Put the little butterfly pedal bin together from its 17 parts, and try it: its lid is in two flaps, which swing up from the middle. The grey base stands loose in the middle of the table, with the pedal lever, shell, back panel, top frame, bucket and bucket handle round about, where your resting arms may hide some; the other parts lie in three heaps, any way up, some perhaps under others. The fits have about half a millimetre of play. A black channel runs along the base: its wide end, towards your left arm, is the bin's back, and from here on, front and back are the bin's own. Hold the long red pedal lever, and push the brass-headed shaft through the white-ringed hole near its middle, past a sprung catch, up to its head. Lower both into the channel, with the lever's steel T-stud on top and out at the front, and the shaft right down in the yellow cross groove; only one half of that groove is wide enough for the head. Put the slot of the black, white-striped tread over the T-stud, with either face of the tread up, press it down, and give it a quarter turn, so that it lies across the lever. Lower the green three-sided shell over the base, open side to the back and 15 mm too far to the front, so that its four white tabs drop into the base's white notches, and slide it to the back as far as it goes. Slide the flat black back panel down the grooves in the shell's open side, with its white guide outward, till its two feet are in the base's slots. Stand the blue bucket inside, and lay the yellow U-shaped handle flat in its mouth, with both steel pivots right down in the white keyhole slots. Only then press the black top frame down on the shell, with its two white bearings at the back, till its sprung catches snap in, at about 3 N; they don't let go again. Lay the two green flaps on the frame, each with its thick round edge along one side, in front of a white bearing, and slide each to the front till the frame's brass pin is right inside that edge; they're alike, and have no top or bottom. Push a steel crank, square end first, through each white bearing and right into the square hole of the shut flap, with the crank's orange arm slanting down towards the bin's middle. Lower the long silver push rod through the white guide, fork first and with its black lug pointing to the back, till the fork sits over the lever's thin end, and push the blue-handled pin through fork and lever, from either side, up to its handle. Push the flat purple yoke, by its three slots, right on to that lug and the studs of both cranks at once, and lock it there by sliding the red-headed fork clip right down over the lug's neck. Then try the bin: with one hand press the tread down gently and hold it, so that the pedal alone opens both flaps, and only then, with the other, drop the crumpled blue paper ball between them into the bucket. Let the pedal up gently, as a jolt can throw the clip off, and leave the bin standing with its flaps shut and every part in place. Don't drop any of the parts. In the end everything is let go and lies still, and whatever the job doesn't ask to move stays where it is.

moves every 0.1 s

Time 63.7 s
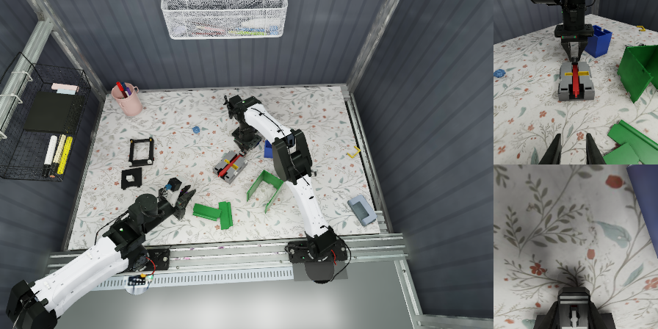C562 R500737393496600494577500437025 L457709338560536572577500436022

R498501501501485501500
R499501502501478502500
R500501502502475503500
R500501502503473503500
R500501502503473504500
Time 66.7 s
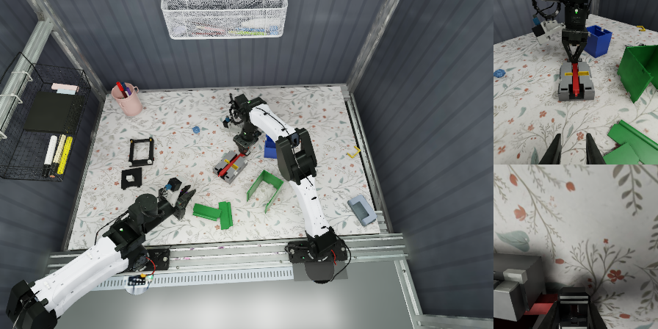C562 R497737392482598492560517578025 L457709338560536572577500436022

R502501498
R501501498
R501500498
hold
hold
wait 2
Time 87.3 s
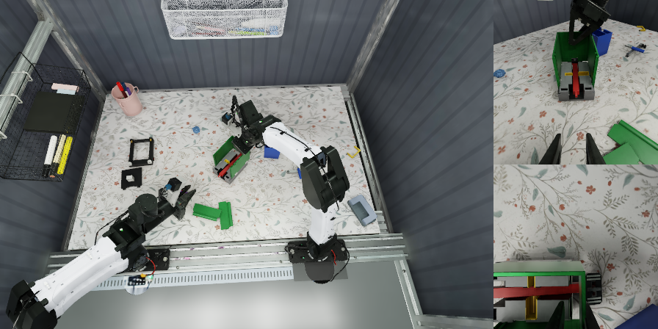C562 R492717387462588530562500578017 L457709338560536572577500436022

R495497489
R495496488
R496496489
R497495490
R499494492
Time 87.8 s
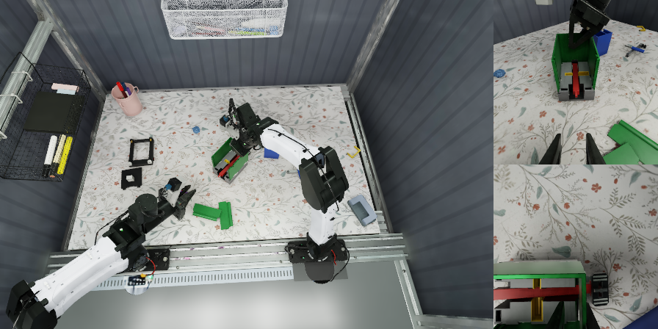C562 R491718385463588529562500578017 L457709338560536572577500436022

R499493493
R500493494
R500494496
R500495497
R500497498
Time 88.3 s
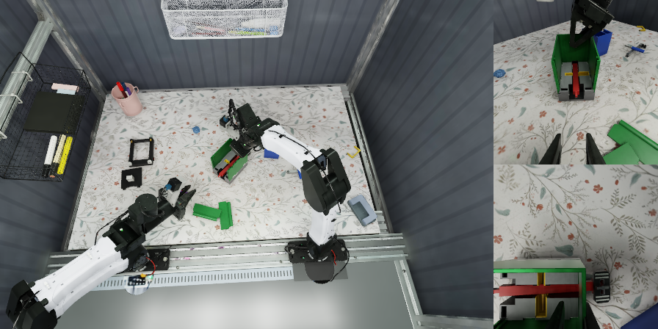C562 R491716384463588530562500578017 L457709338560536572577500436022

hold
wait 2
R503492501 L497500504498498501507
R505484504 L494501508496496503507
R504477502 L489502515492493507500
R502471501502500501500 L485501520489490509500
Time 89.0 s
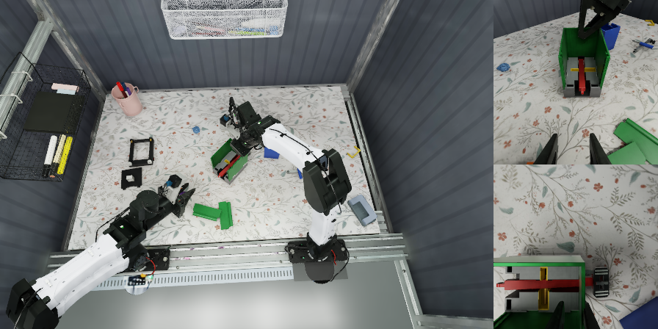C562 R492713383463589528562501578017 L455710341555542573580500440028

R503470495505500503500 L481501523487488511500
R503471490507500505500 L478505522484487512500
R505473480510501507500 L474509521483486513500
R507478473511502508500 L472511520482486513500
R509484472513503510500 L472512516482486512500
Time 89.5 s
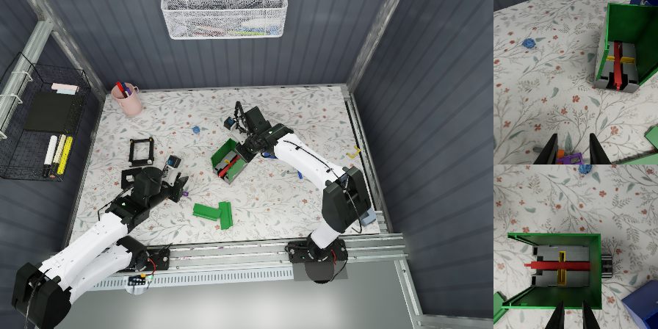C562 R495703372457584534561499579017 L447711351535563570589501454028

R510484475516504512500 L472512513482487510500
R508486485516505511500 L477509509485490508500
R509488487516506513500 L476510508485490508500
R509490486517506514500 L476510507485490508500
R510494488515506513500 L477509506486490508500
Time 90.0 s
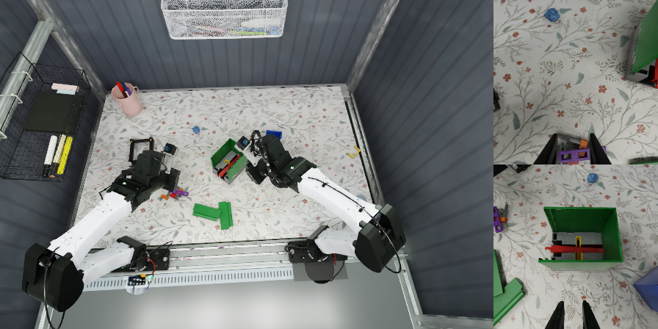C562 R502702356446571545562498578017 L438714357520577561594502466028

R510494487516506514500 L475509506485490508500
R510496488516506516500 L473509506484489508500
R510499490514506514500 L475508504485490507500
R510501491514506515500 L472510503483489507500
R510502491515506517500 L468511502481488508500
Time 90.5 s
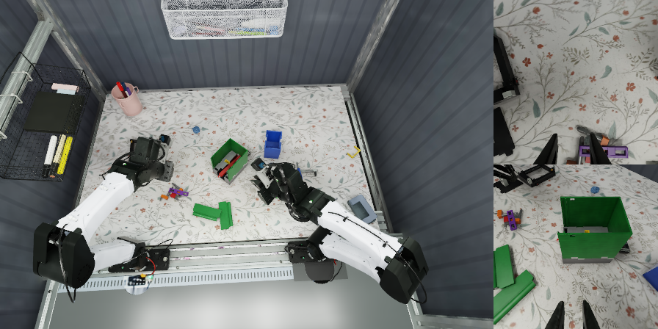C562 R507706345436555554564498577017 L430716362507587549597504478028

R511508490514506518500 L463513503478486508500
R510506493513506517500 L461514501477486508500
R504495503511506513500 L461515496476486508500
R501487510508506509500 L461515493475486507500
R499484513506505506500 L460515490474486507500
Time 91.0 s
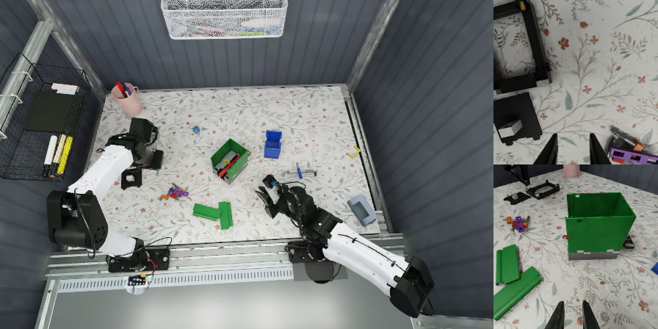C562 R511711339430541559564501576017 L416720367494596526600508494028

R500486512505505505500 L460514488474486506500
R501489511504505503500 L460514485473487505500
R501491511504505503500 L460513482472487504500
R501493509503504502500 L461513479472487503500
R501494507503503502500 L465512476473488503500
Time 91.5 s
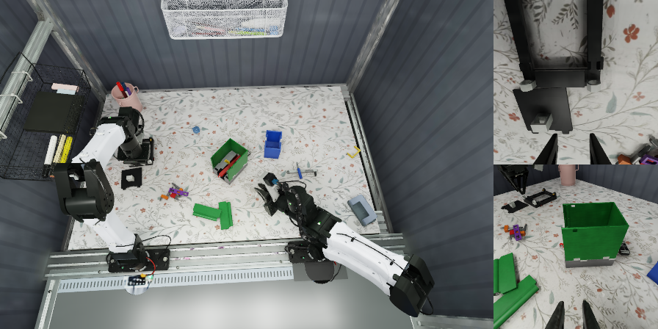C562 R510709341430537562567501575017 L400725369489599500599511510028

R501496504 L474508475476491502500
R501498502 L480506474478493501500
L483504475480494501500
R501502500 L484504476482494501500
R501503499 L485504477483495501500
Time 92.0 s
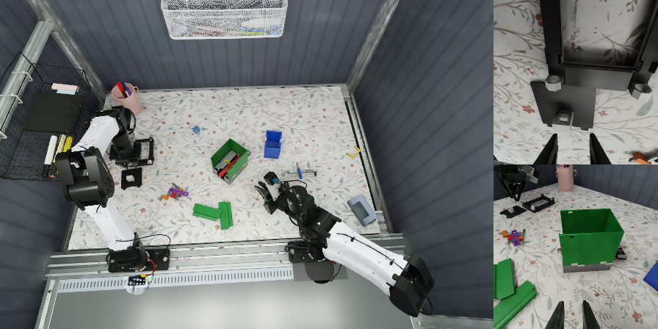C562 R510707342431535563567500574017 L393728367489598483598513516028

R500503499 L490502478485496500500
R500503499 L493503480487497500500
L496505480489498500500
L496507480489498500500
L496509480489498500500
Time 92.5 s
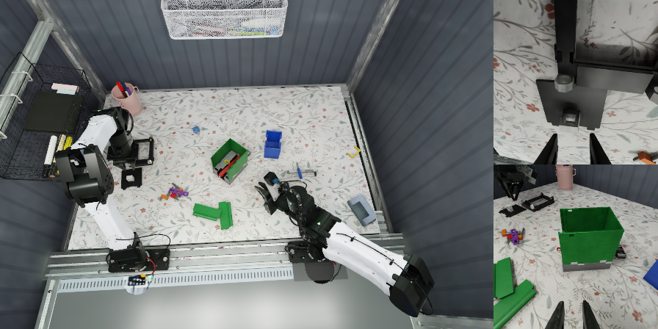C562 R510708342431535563568500574017 L391729366490597479597514518028

L496510480489498500500
L497508481490498500500
L498506482490499500500
L498505482491499500500
L498505482491499500500
L498505482491499500500
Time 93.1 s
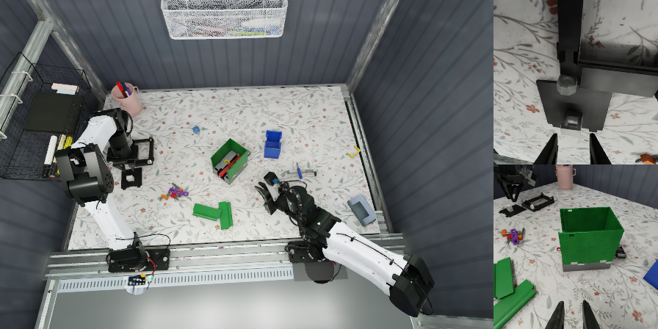C562 R510708342431535563568500574017 L390730364491597476597514519028

L499504484491499500500
L500502487493499500500
L501500491496500500500
L501498495
L500498498
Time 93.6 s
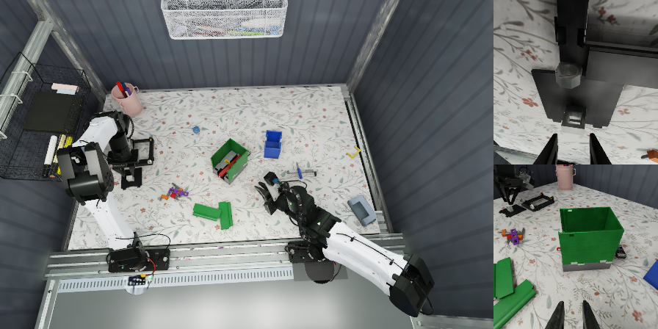C562 R510708342431535563568500574017 L390732361491595469597515518028

L500497500
L500498501
L500498502
L500498502
L500498502
L500498501
L500498501
L500498501
L500498502
L500498501
L500498501
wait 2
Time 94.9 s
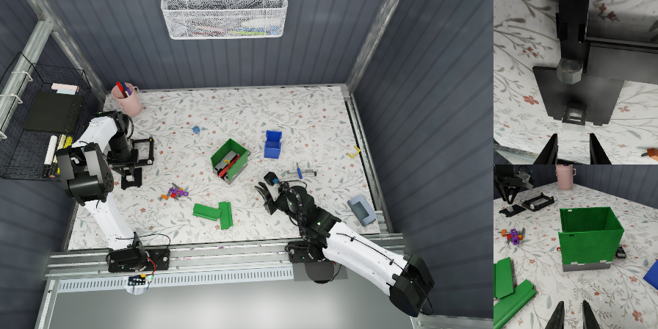C562 R510708342431535563568500574017 L390731360491595470597515518028

hold
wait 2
L500505500
L499509499
L498511498
L498512499501500501500
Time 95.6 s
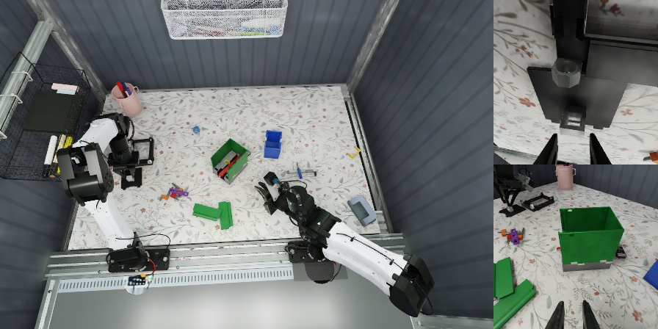C562 R510708342431535563568500574017 L390733359491595469597515518028

L498508501
L497508502
L497508503
L498509501
L498508501
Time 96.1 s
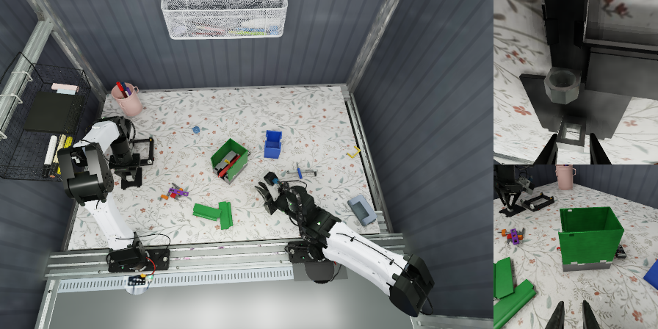C562 R510708342431535563568500574017 L390736359490595470597516518028

L497508501
L497509501
L497508500
L498506501
L498504502
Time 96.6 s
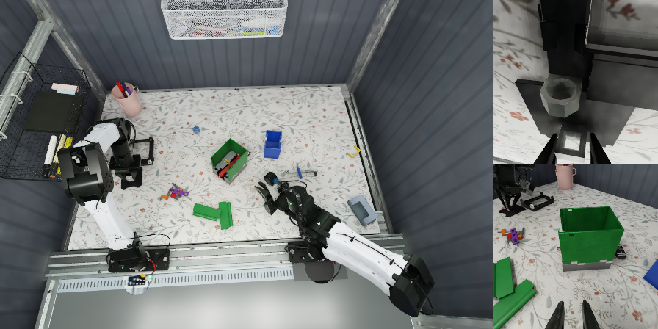C562 R510708342431535563568500574017 L390738359490595471597516519028

L498504501
L498503501
L498503501
L499503500
L499503500
L500503500
L500503500
L500503500
L500503500
L500502500
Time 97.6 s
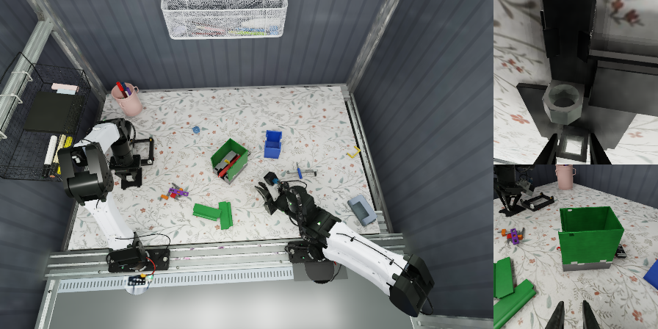C562 R510708342431535563568500574017 L389738359490595471597516518028

hold
hold
hold
hold
L500500501501500500487
L500500501501500500487
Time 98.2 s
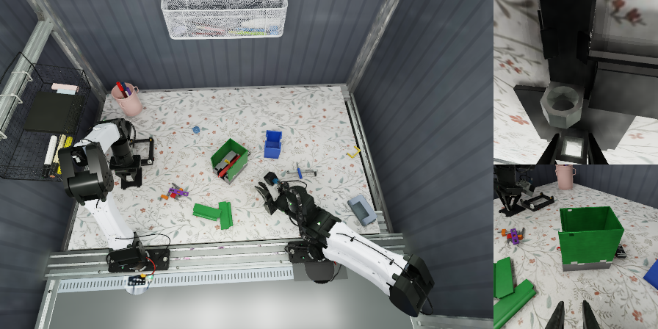C562 R510708342431535563568500574017 L389738359490595470597516518024

L500500501501500500491
L500500501501500500491
L500500501501500500491
L501490501
L502480501500501500490
L502467501
L503456501
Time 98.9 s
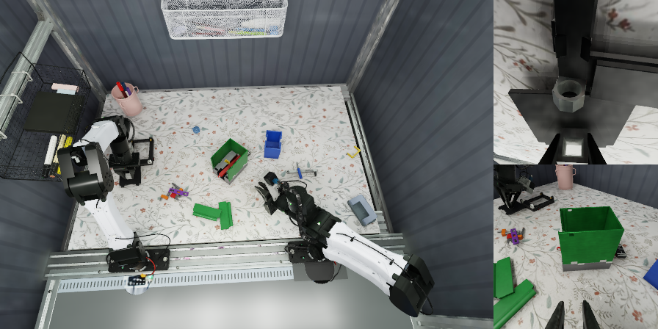C562 R510708342431535563568500574017 L389736360490595471597516518023

L510453503504503500490
L516453505508505500490
L527460511514509500490
L536467517518512500490
L541475521521513499490
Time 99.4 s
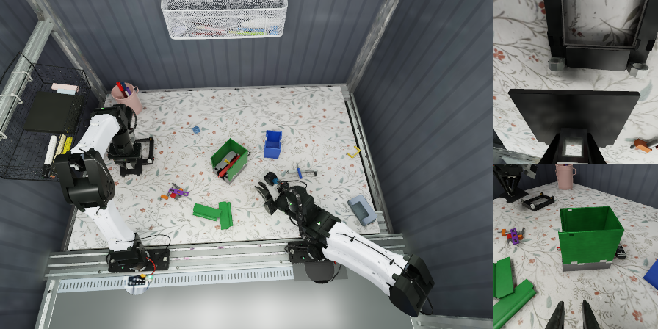C562 R510708342431535563568500574017 L395722366486598485598516511023

L542482523522513498490
L543485524523513497490
L544485526525513496490
L533486521520509496490
L534483521521509495490
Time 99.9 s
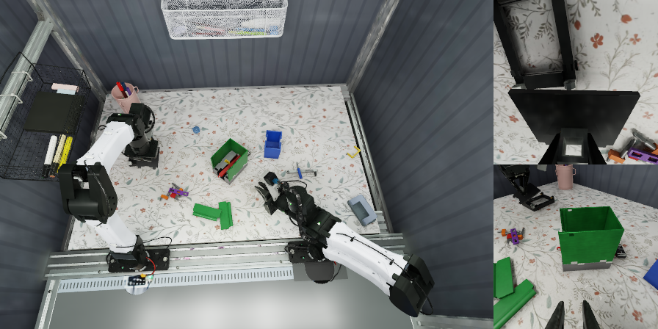C562 R510708342431535563568500574017 L410720372486599509599514498023

L537481522522510494490
L531483516518508495490
L537479516520510494490
L540476518522510493490
L534479514519509494490
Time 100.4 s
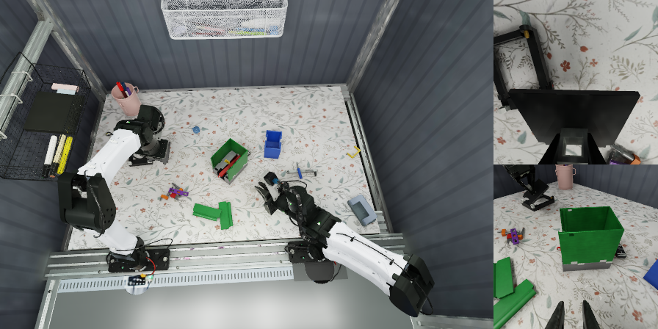C562 R510708342431535563568500574017 L420717376491596528599513490022

L539474514521510492490
L541472514522510491490
L535475511519509492490
L540471510520510491490
L542469509522511490490
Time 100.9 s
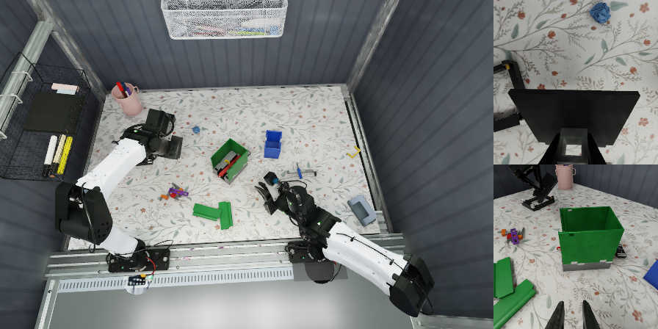C562 R510708342431535563568500574017 L432712378499590544598510481022

L537471507519510491490
L541467505521511490490
L543463506522511488490
L538467503520510489490
L543462500521511487490
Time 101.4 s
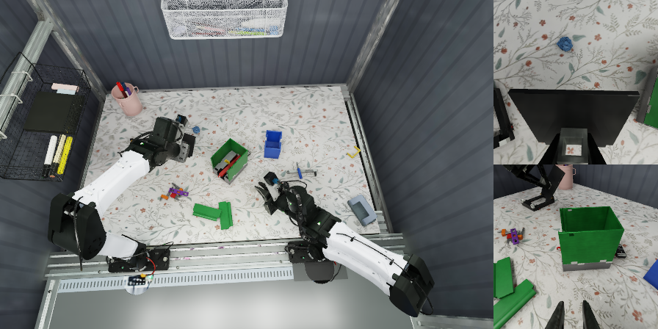C562 R510708342431535563568500574017 L445707378511580558595508470022

L545458498523512486490
L551453492525515484490
L553448489526515482490
L551445486526515481490
L550444483526516480490
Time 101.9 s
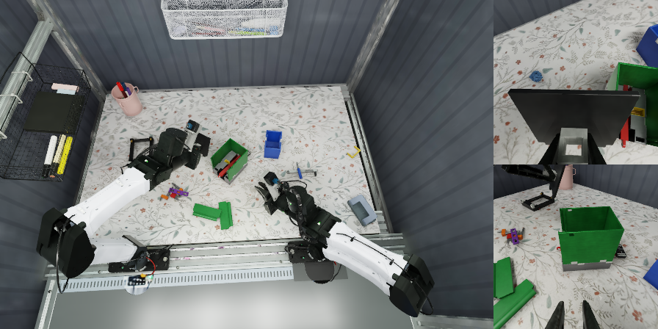C562 R510708342431535563568500574017 L461698372531564571590505456022

L546447480525515479490
L543449478524515479490
L533455484520512482490
L530463484519511482490
L528470483518511482490
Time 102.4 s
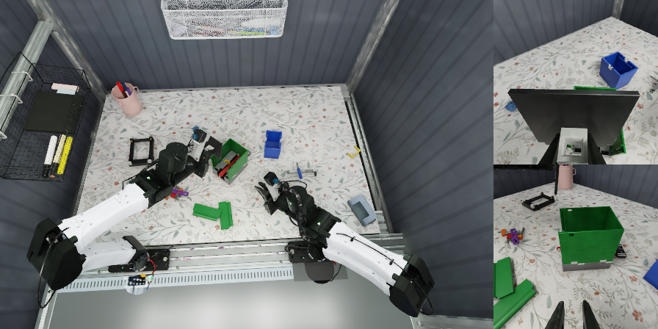C562 R510708342431535563568500574017 L472692365549545575583502445022

L523487484515509485490
L517493490513507487490
L511493496511505488490
L510492498510504489490
L511489499509504490490
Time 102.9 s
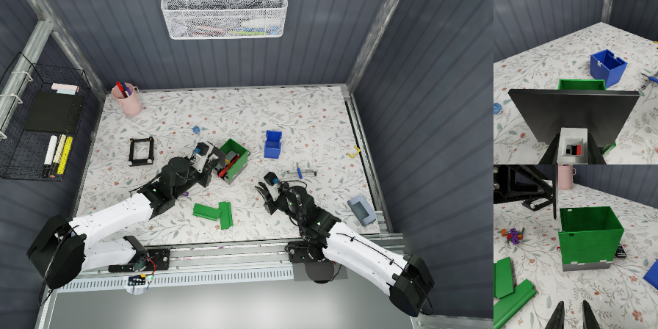C562 R510708342431535563568500574017 L475699362554539575581501441022

L510487499509504491490
L510487499508504491490
L509488498508504492490
L509489498507504493490
L508489497507503493490
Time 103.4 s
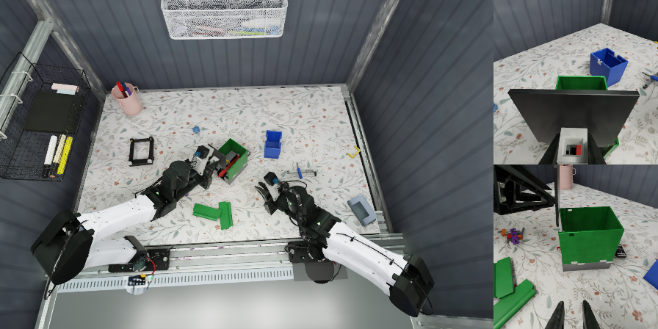C562 R510708342431535563568500574017 L475703362555536575581501441022

L508488498506503493490
L508491497506503493490
L508490497505503494490
L507490497505503494490
L508486497505503494504
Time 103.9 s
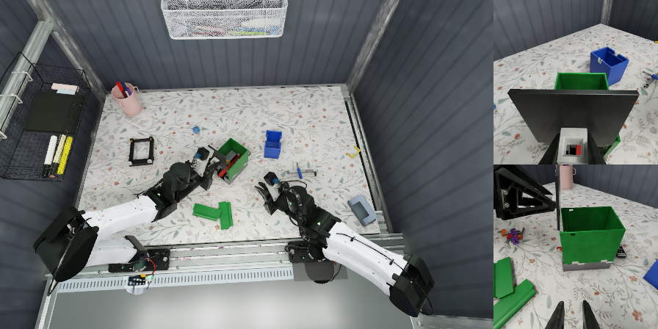C562 R510708342431535563568500574017 L475705362555535576581501441022

L508483497505503494500
L508483497505503494490
L508483497505503494490
L507484498505503494504
L505486498504503495500
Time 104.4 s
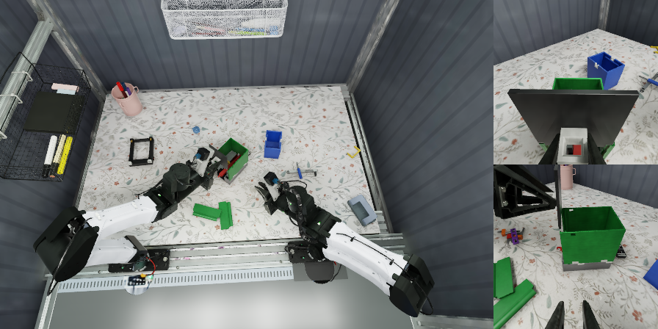C562 R510708342431535563568500574017 L477702362557531576580500440022

L503490499503502496490
L501494499
L500497499501500499504
L499498500
L499500500500500500490
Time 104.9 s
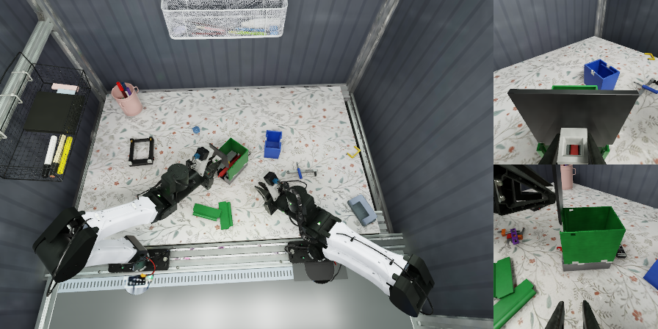C562 R510708342431535563568500574017 L477700362559528576579500438022

hold
L499501500499500501504
hold
L499501500499500501490
L499502500
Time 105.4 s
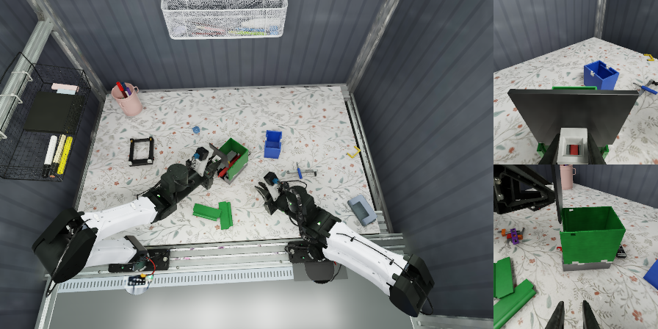C562 R510708342431535563568500574017 L477700362559528576579500438022

L500503500499500501504
L500502500
L500501500500500501490
hold
L501500500500500500504
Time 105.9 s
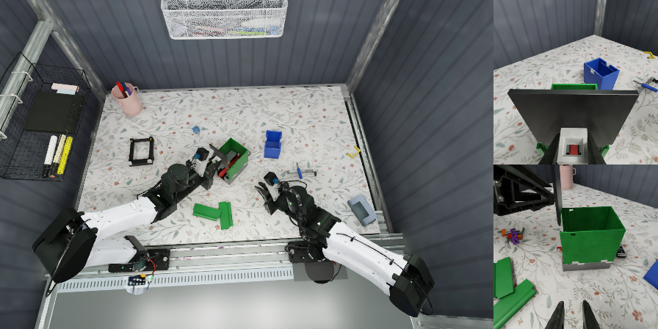C562 R510708342431535563568500574017 L477701361559529575579500438022

L500499501
L500499501500499500490
hold
L501502502501499500504
L500504503
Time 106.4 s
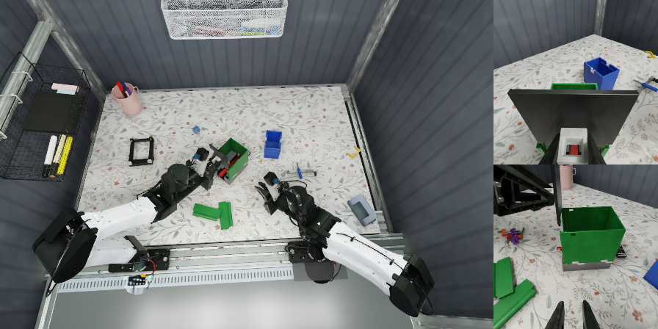C562 R510708342431535563568500574017 L477701361559529575579500438022

L500505503502499499490
L500508503
L500510503502498499504
L500510503502498499500
L499507503502498499490
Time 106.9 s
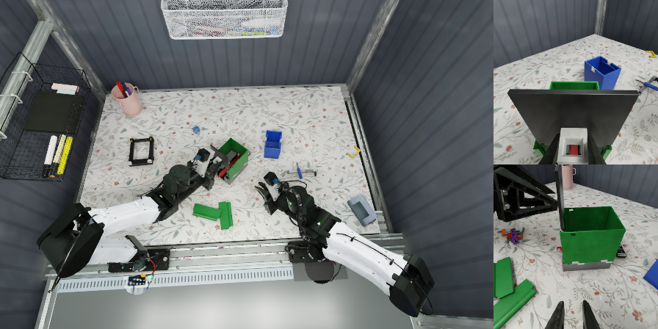C562 R510708342431535563568500574017 L478703362559528576579500438022

L499503502
L499501501502499499504
L498502501
L498504501501499500490
L498505501
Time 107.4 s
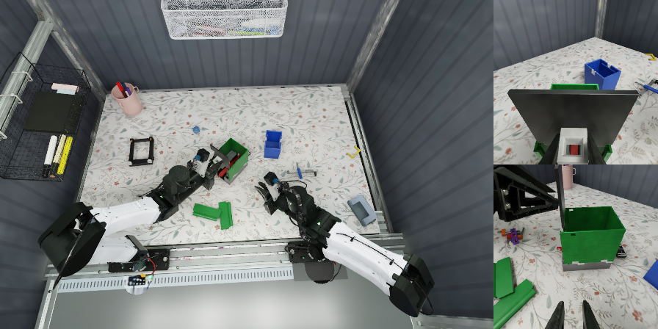C562 R510708342431535563568500574017 L478703362559526576579500439022

L498505501500499501504
L499503501
hold
L499500500500499500490
hold
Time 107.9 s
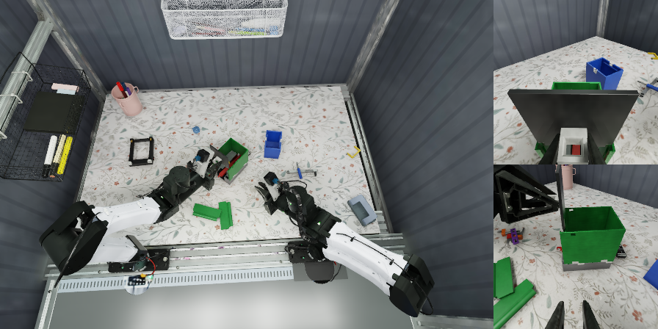C562 R510708342431535563568500574017 L477704363558526577580500439022

L500501500500500500504
hold
hold
L500501499499501500490
L498501499
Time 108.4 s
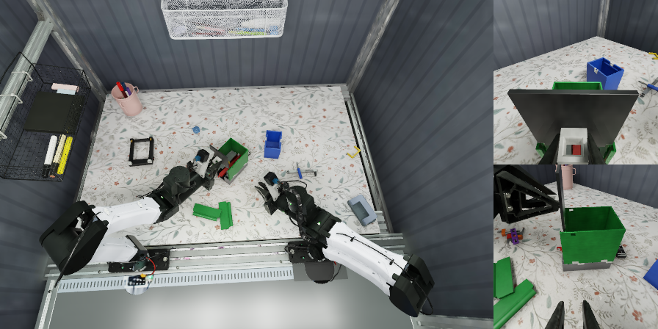C562 R510708342431535563568500574017 L477704363558526577580500440022

L498501499499501500504
L499501499
hold
L500499499499501500490
hold
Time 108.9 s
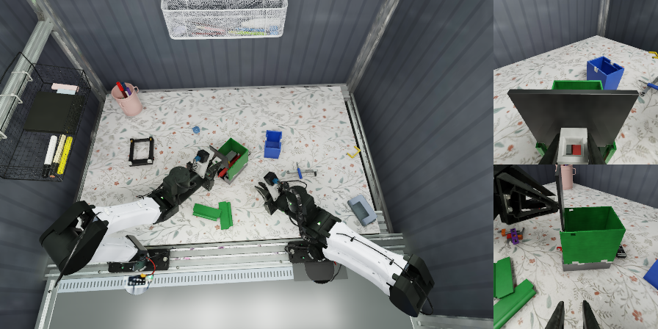C562 R510708342431535563568500574017 L477704363558527577580500440022

L501501498499501500504
L502502497
L502503498
L501505498499501500490
L500506499
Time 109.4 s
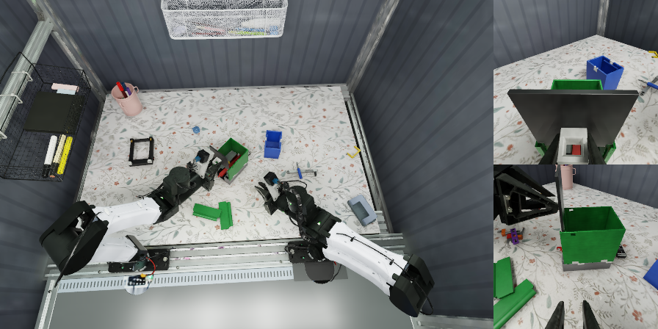C562 R510708342431535563568500574017 L477705362558527577580500439022

L501507499500501500504
L502504499
L502503499
L502502499500501500490
L502502499
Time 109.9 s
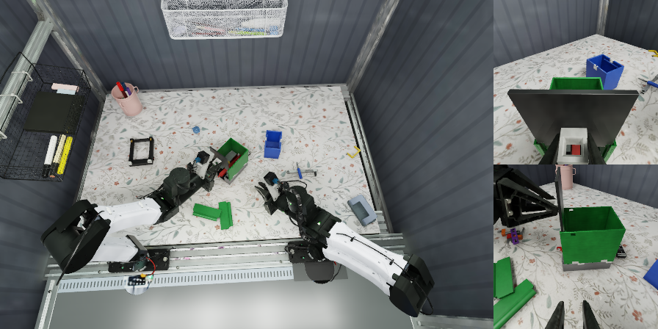C562 R510708342431535563568500574017 L477706362558527577579500439022

L502502499500501500504
L502502499
L502501499
L501501499500500500490
hold
